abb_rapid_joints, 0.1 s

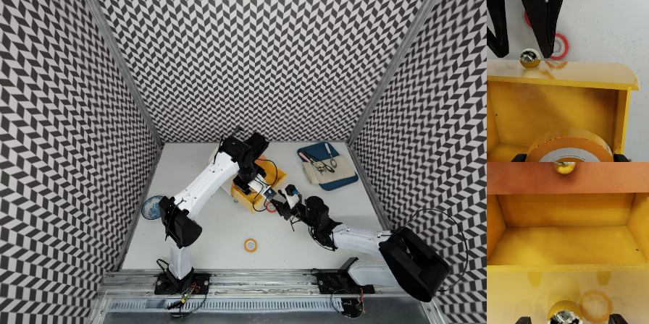R joints 35 76 20 43 -10 -2, 292 -64 144, 69 69 -24, 71 -71 0, 51. L joints -41 110 121 -88 7 95, 286 33 235, 9 -24 -97, -67 70 -24, 52. Camera -115 65 882, 63 1 -78, 0 -100 -1
T_ROB_R: MoveAbsJ [35.4,75.7,19.7,42.9,-9.6,-2.1], vmax, fine, tool0;
T_ROB_R: g_MoveTo 51.1;
T_ROB_L: MoveAbsJ [-41.2,109.7,121.4,-87.9,6.7,95.2], vmax, fine, tool0;
T_ROB_L: g_MoveTo 51.7;

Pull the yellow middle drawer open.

T_ROB_R: MoveAbsJ [31.6,63.3,13.7,34.0,-12.5,-3.1], vmax, fine, tool0;
T_ROB_R: g_MoveTo 51.5;
T_ROB_L: MoveAbsJ [-40.7,117.3,129.0,-91.9,2.4,96.4], vmax, fine, tool0;
T_ROB_L: g_MoveTo 44.6;
